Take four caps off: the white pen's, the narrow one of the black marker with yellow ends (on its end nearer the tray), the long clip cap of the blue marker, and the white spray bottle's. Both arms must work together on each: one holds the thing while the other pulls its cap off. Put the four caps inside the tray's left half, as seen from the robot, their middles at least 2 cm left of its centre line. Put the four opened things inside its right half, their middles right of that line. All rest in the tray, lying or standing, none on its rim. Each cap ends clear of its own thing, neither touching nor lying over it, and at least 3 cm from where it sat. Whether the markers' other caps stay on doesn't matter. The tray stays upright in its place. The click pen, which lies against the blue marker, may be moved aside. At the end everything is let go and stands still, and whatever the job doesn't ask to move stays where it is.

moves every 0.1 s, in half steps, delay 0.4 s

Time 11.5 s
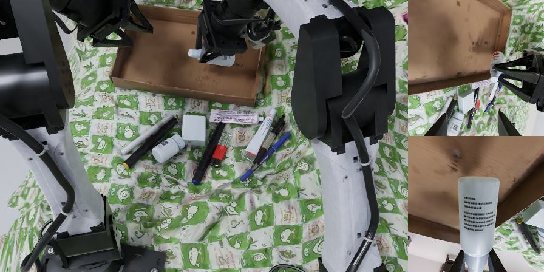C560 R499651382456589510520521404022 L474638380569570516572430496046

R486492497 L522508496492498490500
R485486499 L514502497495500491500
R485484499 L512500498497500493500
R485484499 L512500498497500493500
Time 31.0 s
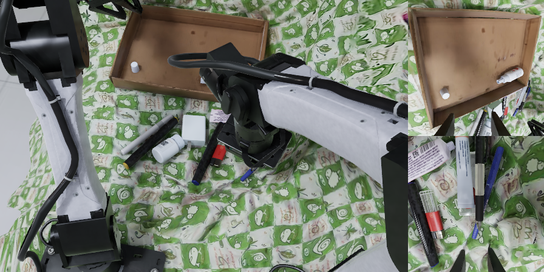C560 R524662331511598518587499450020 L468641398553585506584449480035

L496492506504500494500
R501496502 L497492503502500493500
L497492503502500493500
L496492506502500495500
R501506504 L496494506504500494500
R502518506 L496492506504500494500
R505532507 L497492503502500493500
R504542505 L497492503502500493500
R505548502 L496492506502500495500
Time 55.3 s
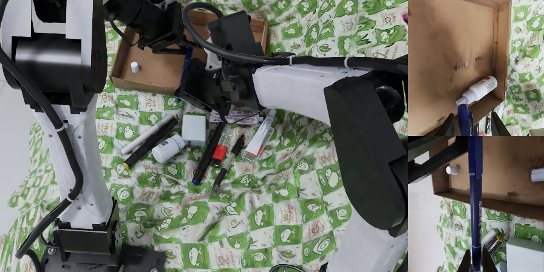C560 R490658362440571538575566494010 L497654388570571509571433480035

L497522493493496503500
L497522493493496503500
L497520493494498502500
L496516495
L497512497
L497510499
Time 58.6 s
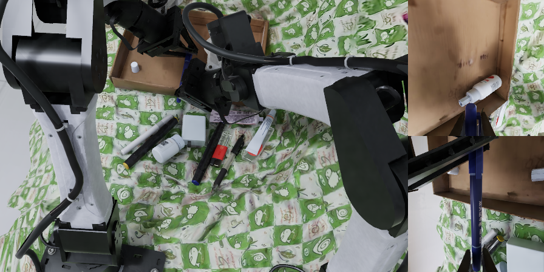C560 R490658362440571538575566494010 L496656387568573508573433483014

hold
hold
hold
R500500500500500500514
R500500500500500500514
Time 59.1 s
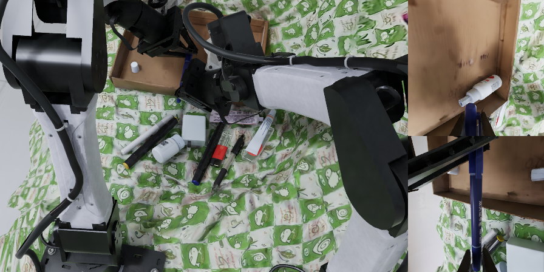C560 R490658362440571538575566494010 L496656387568573508573433483014

R500500500500500500508
hold
hold
hold
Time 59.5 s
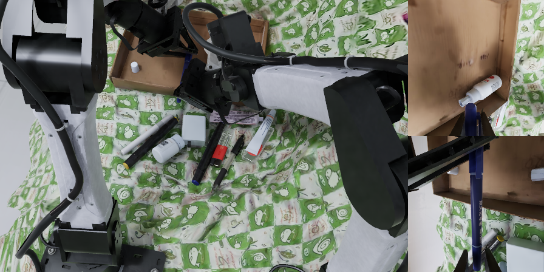C560 R490658362440571538575566494015 L496656387568573508573433483014

R500500513
R501500525
R501500536
R503492548
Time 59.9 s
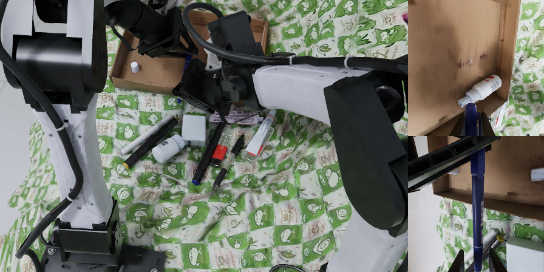C560 R490658362440571538575566494023 L497657387569572508572433483014

R504486539
R506486528
R504486518
R504488516
R504488518
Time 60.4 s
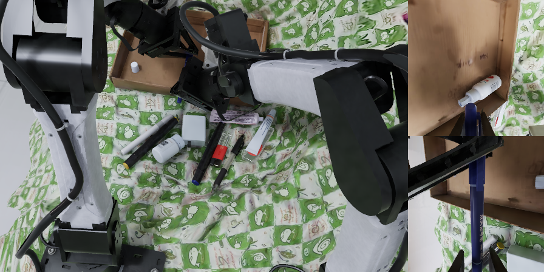C560 R489660365440571536575566494023 L497657387569572508572433483014

R504488518
R504488518
R504488518
R504488518
R503490514
R503494507
hold
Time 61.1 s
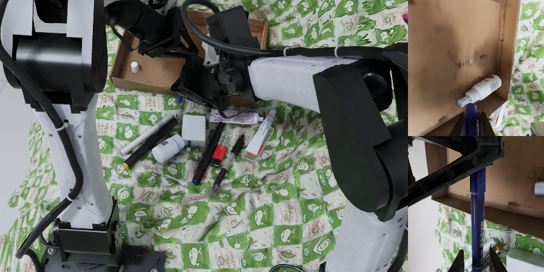C560 R489660366440571536575566495023 L497657387569572508572433483014

hold
hold
hold
R501500502500500500495
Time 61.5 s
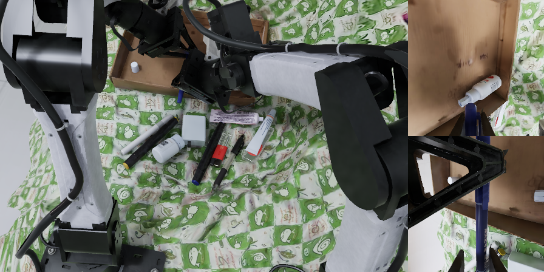C560 R489658368440571537575566495023 L497657387569572508572433483014

R501500502500500500495
R500502500500500500492
R500500500500500500492
R498500501500500500493
R498498501500500500495
R498496501503500501495
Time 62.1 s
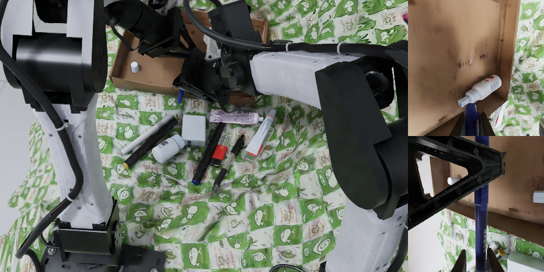C560 R490658368440571537575566495019 L497657387569572508572433483014

R499494503503500501495
R498496501503500501495
R496496501503500501506
R496496501
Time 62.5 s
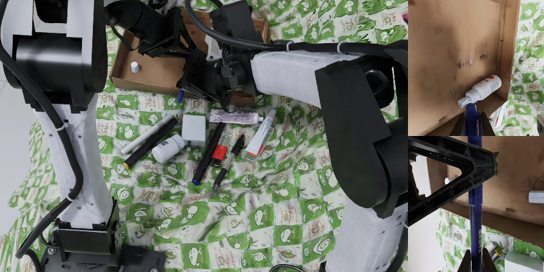C560 R490659368440571537575566494010 L497657387569572508572433483014

R498496501
R498496501 L502498510
R498494501 L503498520
R498496501 L504494535
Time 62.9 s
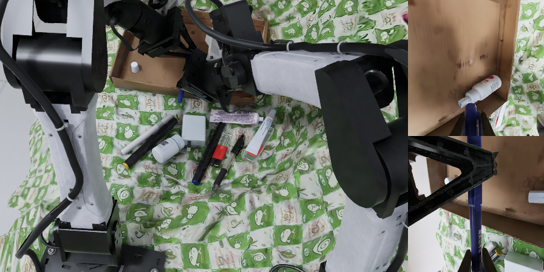C560 R490659368440571537575566493009 L497657387569572508572433483014

R496494501 L505492547
R493494498 L503488561506500504500
R489492493 L502486568508498504500
R482494487501492502500 L497482573510498505500
R482494485501492502500 L496484563508498504500
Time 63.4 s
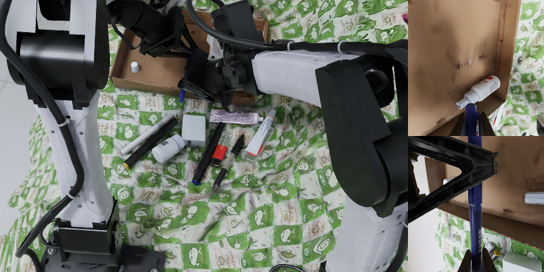C560 R491659369441572538575566492009 L498657388570571505571431485014

R485494488501494502500 L496486553506498504500
R486494490 L498488546506498504500
R486494492 L497490531
R488496492 L495490521
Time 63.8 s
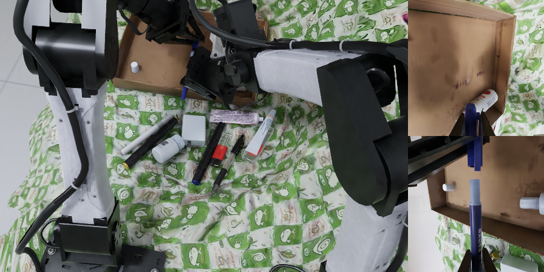C560 R492659370441571539575566492009 L500656396570571506571431483014

R488496492 L494492513
R488496492 L496492512
R488494492 L495492510
R488494492 L495492510
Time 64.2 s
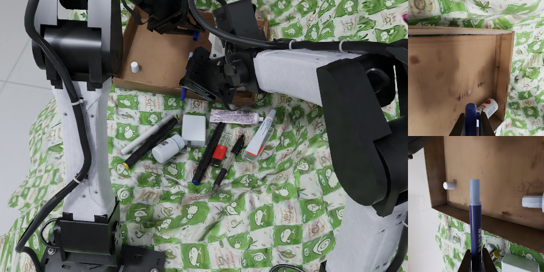C560 R492659369441571538575566492009 L500656401570571507571432483014

R489496493 L495492510
R492496495 L495492510
R492496495 L495492510
R494496496 L495492510
R494496496 L495492510
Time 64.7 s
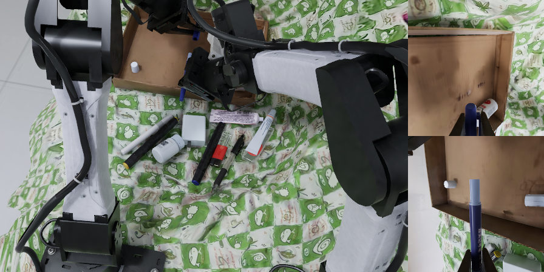C560 R491659369441571538575566493009 L500656401570571507571432483014

R494496496 L495492510
R494496496 L495492510
R495496498 L495492510
R497496497 L495492510
R497496497 L495494510
R497496497 L496496506
R497496497 L497498503
R497496497
R497496497
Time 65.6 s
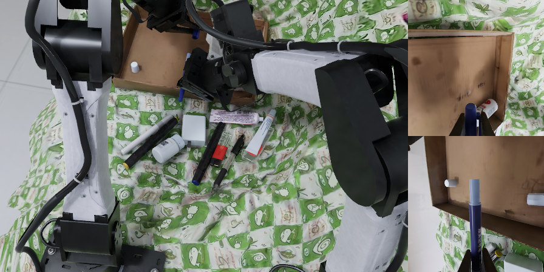C560 R491659369440571537575566493009 L500655402570572507571432483014

R497496499
R499496498
hold
R500496500
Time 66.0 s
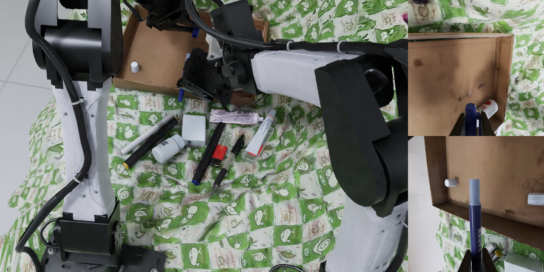C560 R491659368440571537575566493009 L500655402569572508572433482014

R500496500
R513498506500500496500 L486504507498500507500
R528500513499502492500 L473506512499500515500
R565500536497504480500 L450510525504500528500
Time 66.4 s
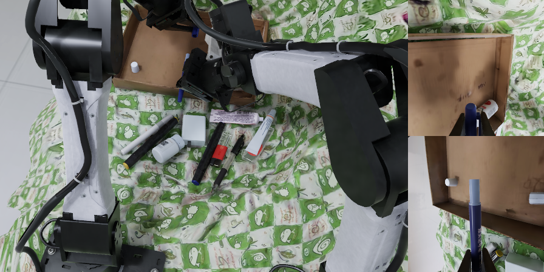C560 R490659368440571537575566494009 L500655403569572508572433482014

R594500559497504469500 L432514534506500540500
R622506583498506460500 L424518541511502553500
R631518588499504451500 L423524546517502562500
R619524603503506444500 L440534539517502564500
R608524618506506436500 L457540533517502564500
